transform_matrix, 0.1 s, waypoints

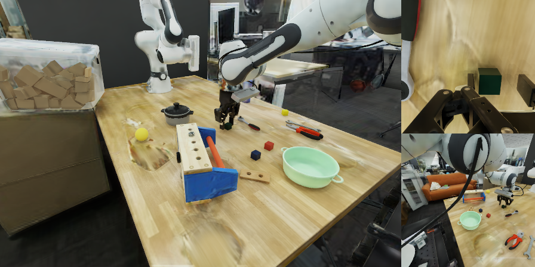R 775 20 20, 0 0 -100, -6 100 0, 57. Camera 217 594 426, 69 -53 -49, -61 -79 -1
matrix: -0.998 -0.058 0.000 0.775 -0.058 0.998 0.002 0.020 0.000 0.002 -1.000 0.020; gripper: 0.057

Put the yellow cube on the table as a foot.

matrix: -0.997 -0.076 -0.002 0.772 -0.076 0.997 0.001 0.020 0.002 0.001 -1.000 0.020
